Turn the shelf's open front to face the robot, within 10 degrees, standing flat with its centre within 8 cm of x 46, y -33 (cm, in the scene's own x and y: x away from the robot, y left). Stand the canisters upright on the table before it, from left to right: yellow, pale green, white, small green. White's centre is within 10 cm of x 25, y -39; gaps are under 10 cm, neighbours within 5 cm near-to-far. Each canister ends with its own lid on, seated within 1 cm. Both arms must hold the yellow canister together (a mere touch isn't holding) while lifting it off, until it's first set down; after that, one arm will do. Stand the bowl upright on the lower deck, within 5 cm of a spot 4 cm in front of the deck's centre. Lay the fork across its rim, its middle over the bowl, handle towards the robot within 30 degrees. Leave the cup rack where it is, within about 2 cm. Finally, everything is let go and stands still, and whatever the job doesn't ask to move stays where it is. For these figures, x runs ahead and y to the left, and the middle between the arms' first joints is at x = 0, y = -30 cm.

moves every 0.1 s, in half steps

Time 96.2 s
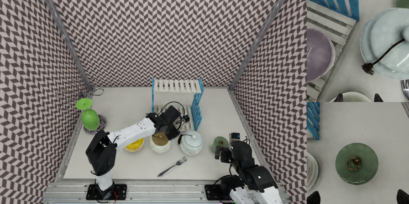C550 R596689329514570570599496485094 L533688349548584524541503409038

L455476376502482490500
L456482389506480485500
L457486398507478483500
L458500401506480481500
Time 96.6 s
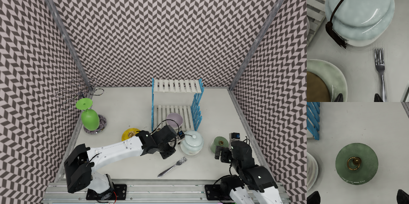C550 R596689329514570570599496485094 L524690327549583526544501410038

L460510402506480481500
L472528415506486481500
L486540429505488483500
L497542464505490489500
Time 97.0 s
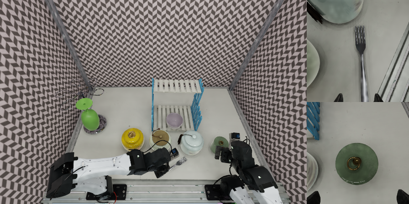C550 R596689329514570570599496485094 L518699310552582526545500411038

L503538486504494495500
L509512506505494493500
L510498508505494493500
L506490507505494493500
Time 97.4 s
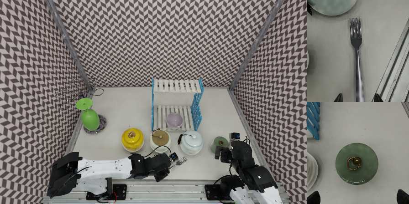C550 R596689329514570570599496485094 L519703309552581526545499411038

L504490506504494495500
L501492507505494498500
L500492506505494498500
L500492506505494498500
